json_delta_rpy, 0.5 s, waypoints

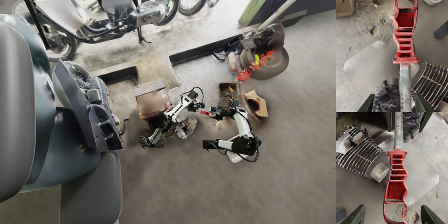R 272 -236 343, 12 59 -80, 98 -22 -2, 65. L 321 -105 312, -17 -61 -78, -98 20 6, 50. Camera 73 141 1244, 22 1 -98, 3 -100 -1

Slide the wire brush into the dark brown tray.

{"right": {"position": {"x": 8.1, "y": 20.0, "z": -31.7}, "rotation": {"roll": -0.4, "pitch": -1.0, "yaw": -0.9}}, "left": {"position": {"x": -0.1, "y": -0.1, "z": 0.1}, "grip": 0.09}}
